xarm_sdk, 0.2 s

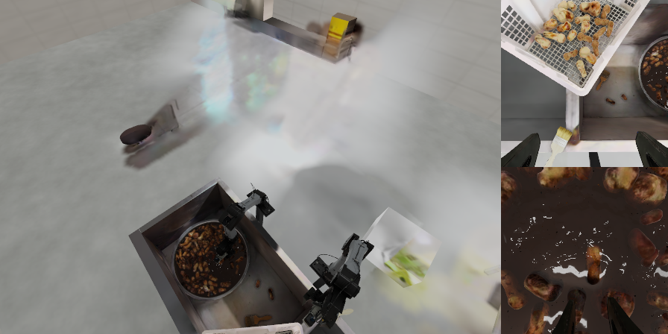R 379 -217 -219, 35 6 -93, 18 -98 1, 32. L 275 345 312, 49 -1 -87, 1 -100 2, 92. Camera 532 257 1447, -37 -47 -80, -78 62 0
right.set_servo_cartesian([378.7, -217.1, -218.7, 179.6, -20.9, 10.5])
right.set_gripper_position(293)
left.set_servo_cartesian([275.0, 344.5, 312.4, 178.9, -29.1, 1.2])
left.set_gripper_position(850)

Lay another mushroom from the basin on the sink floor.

right.set_servo_cartesian([385.0, -221.8, -234.1, 179.8, -21.0, 11.5])
right.set_gripper_position(294)
left.set_servo_cartesian([275.0, 344.5, 312.7, 178.9, -29.1, 1.1])
